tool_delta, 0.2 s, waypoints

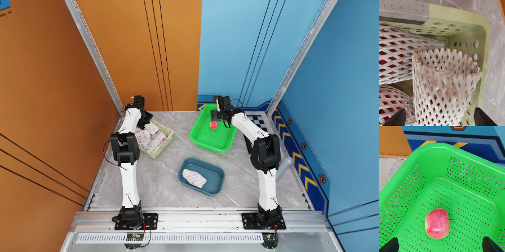R 183 722 702, -8 72 69, 99 1 11, 82. L -293 782 690, -4 92 40, 50 -33 80, 69. Camera 879, 0 76 65, 100 0 0

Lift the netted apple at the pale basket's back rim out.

R500500500500500500499 L508507496496502500501
